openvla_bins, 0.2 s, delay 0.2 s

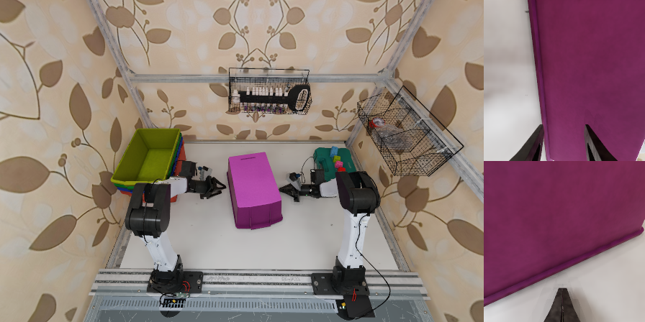R 198 144 1019, -91 4 41, 26 -70 66, 0. L -95 132 952, 80 17 57, 54 -61 -58, 41. Camera 888, -1 -65 -76

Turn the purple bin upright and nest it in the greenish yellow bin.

128 128 128 128 128 128 0 128 127 127 128 127 128 114
